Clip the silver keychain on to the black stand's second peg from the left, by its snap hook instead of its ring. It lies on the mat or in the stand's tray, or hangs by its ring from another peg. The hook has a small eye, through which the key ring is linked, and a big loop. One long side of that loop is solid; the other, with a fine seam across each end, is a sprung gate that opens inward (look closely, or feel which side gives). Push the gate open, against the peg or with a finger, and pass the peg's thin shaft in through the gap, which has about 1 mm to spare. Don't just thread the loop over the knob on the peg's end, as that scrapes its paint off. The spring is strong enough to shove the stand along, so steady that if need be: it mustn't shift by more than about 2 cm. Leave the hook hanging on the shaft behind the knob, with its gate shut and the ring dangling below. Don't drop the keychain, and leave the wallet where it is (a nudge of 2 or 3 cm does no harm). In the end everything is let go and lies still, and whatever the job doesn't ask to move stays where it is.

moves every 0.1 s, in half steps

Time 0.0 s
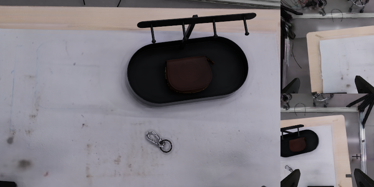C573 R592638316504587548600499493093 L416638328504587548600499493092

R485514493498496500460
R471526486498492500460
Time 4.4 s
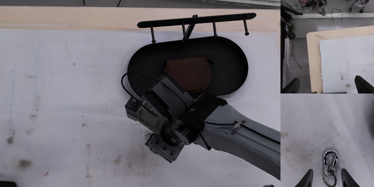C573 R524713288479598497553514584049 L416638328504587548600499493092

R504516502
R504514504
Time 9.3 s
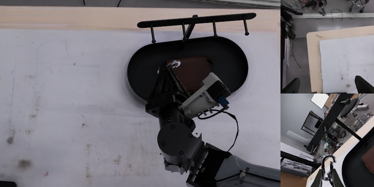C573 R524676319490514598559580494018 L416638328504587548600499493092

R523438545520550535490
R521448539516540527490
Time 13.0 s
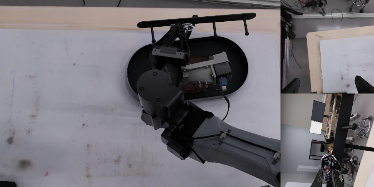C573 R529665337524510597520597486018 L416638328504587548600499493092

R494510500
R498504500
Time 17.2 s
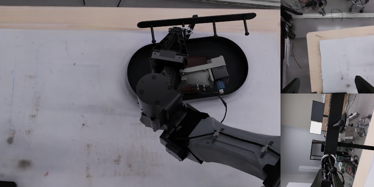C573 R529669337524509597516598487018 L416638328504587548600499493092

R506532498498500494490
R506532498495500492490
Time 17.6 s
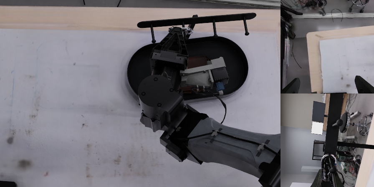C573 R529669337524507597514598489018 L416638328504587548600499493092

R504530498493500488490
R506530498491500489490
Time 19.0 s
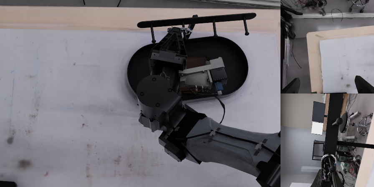C573 R529670337524508597515598488018 L416638328504587548600499493092

R492528501493500488490
R500500500500500500490
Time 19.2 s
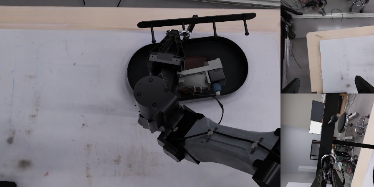C573 R528672337524509597517598487018 L416638328504587548600499493092

hold
R498498500
R498496500
R498496500
R492492503499498490490
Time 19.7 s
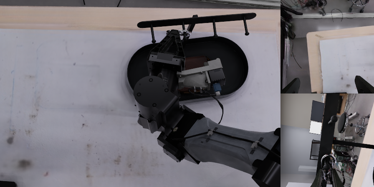C573 R528672337524509597517598487018 L416638328504587548600499493092

R486490507497498482490
R488494505498494466490
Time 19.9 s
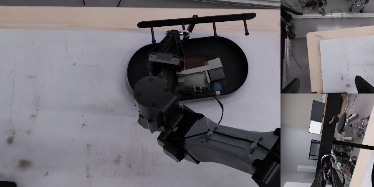C573 R528672337525509597521597486018 L416638328504587548600499493092

R490496505499490456490
R492502503496486440490
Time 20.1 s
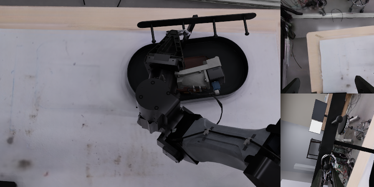C573 R528672337524507597527595487018 L416638328504587548600499493092

R494504500493482428490
R494506500491480420490
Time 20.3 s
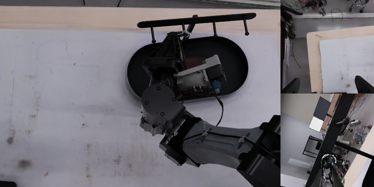C573 R529673337522504597541590487018 L416638328504587548600499493092

R496506502491480418490
R496506504490482416490
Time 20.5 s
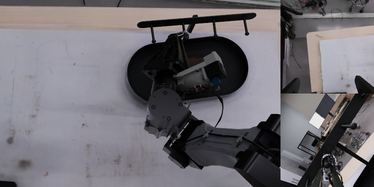C573 R529673336519503598557581487018 L416638328504587548600499493092

R498506504490482416490
R498506504488482417490
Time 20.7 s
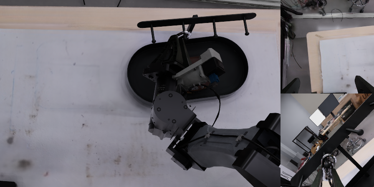C573 R530674336515502599575565487018 L416638328504587548600499493092

R500506504489484419490
R502506504487484423490
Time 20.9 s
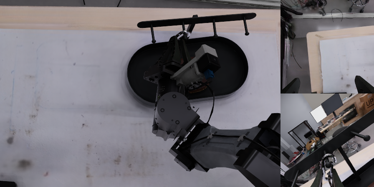C573 R530675336512502599587549488018 L416638328504587548600499493092

R504502504487486427490
R504500504490488435490
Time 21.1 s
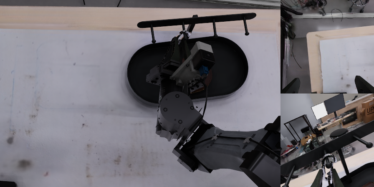C573 R531675336511504599594533489018 L416638328504587548600499493092

R504500504492490442490
R502500504493492452490
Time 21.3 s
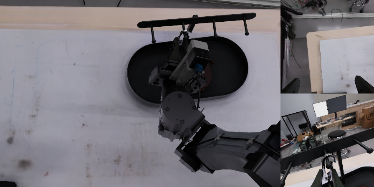C573 R532675336510504599597520489018 L416638328504587548600499493092

R502500504493494458490
R500500504494494470490
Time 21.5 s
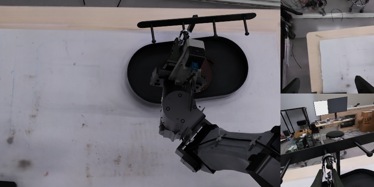C573 R532675336511505599599511489018 L416638328504587548600499493092

R498498504497494482490
R498498504497494490490
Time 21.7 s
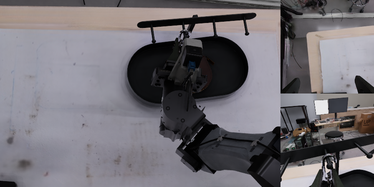C573 R532675336511505599599507489018 L416638328504587548600499493092

R498498504500494494490
R498498504500494494490
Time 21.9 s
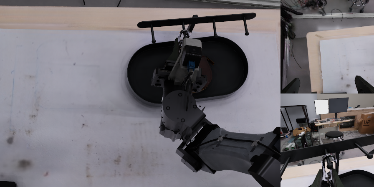C573 R532675336510505599599506489018 L416638328504587548600499493092

R498500504500494494490
R498500502500496496490
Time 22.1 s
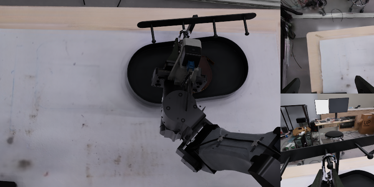C573 R532675336510506599599505490018 L416638328504587548600499493092

hold
R498500504500496496521
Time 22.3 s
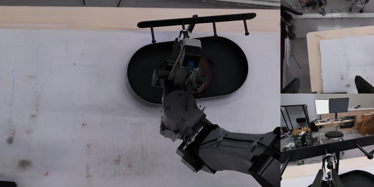C573 R532676336510506599599505490020 L416638328504587548600499493092

R496500504498494496521
R496498504500496498516
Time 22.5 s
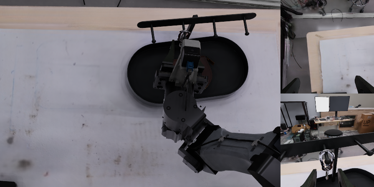C573 R533678335510508599599502490037 L416638328504587548600499493092

R490482505504496504500
R492480505504498506500
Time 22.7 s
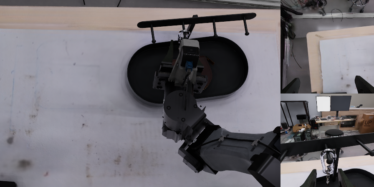C573 R532678335508508599600501492037 L416638328504587548600499493092

R494482504504500506500
R496482504504500506500
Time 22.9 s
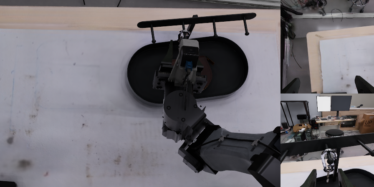C573 R532678335508508599600501492037 L416638328504587548600499493092

R496482504504500506500
R497482492504500506500
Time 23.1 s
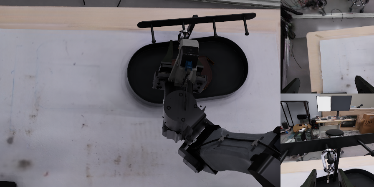C573 R532678335508508599600501492037 L416638328504587548600499493092

R499482480504500506500
R501486460504490504500
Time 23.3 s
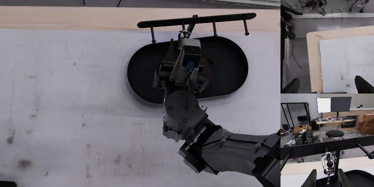C573 R532676335507506600600503493037 L416638328504587548600499493092

R508496439502484502500
R511508431498478498500
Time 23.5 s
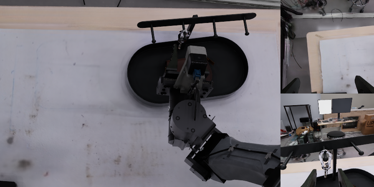C573 R534674330504505600600505496037 L416638328504587548600499493092

R507510431498474498500
R502510442498478496500
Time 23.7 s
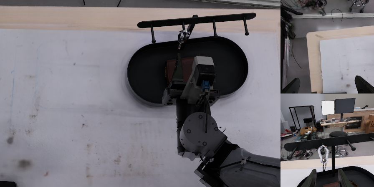C573 R535674327500505600600506500037 L416638328504587548600499493092

R499516450496480494500
R498518468495488492500
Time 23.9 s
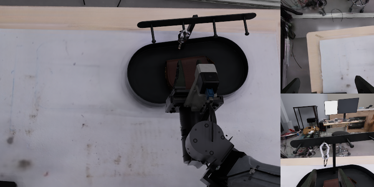C573 R535673322494504600600507505037 L416638328504587548600499493092

R499518480496492494500
R497520486495494492500
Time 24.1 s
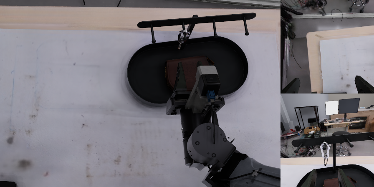C573 R535673322494504600600507506037 L416638328504587548600499493092

R497520486496494494500
R497520488496496494500
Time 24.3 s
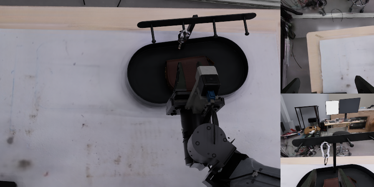C573 R535673322493504600600506507037 L416638328504587548600499493092

R497518488496496494500
R499514492498498494500
